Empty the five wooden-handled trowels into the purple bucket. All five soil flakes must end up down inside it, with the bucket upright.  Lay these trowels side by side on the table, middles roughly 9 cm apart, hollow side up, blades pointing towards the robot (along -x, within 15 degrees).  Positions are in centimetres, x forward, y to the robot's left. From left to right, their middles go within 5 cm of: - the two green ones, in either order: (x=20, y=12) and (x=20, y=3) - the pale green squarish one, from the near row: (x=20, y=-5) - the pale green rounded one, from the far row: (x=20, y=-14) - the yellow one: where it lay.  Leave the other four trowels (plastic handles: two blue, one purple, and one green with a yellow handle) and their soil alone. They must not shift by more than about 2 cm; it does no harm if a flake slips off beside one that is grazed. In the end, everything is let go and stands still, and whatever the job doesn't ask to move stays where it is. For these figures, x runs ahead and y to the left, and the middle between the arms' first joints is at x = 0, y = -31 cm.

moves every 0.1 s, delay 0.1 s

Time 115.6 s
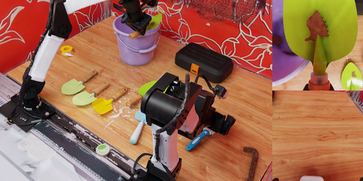C541 R575699445571545554566484427092 L502662526522592533579503439020

L493494513485479489490
L494495512485479489490
L496495512485479488490
L497495511485480488490
L499496511485480487490
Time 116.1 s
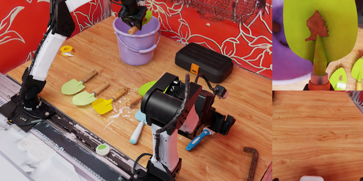C541 R575699445571545554566484427092 L498662532525594523592484464020

L500495510485480486490
L502496510485480486490
L504496510485481485490
L505495510485481485490
L506494510485481484490
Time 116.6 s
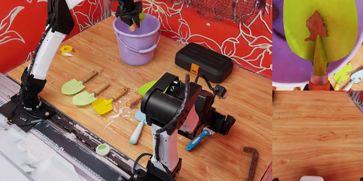C541 R575699445571545554566484427092 L497664537533594511594467497020

L508490510485481483490
L509488510485482483490
L510483510485482482490
L511482510485483482490
L511484509484483483490
